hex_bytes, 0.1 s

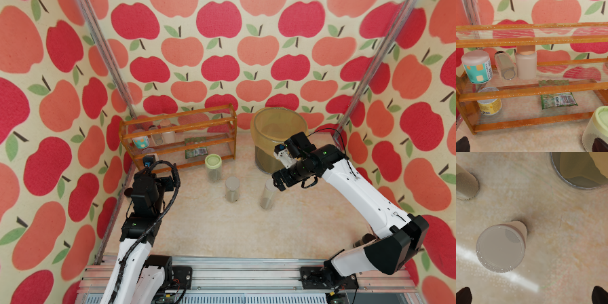R 222 649 424, -14 93 33, 88 -4 47, 96. L -242 593 432, -9 20 98, 100 0 10, 96. Camera 883, 0 76 65, 100 0 0

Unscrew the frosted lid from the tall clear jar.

83E7D98068197D07D7000800800800800800800000
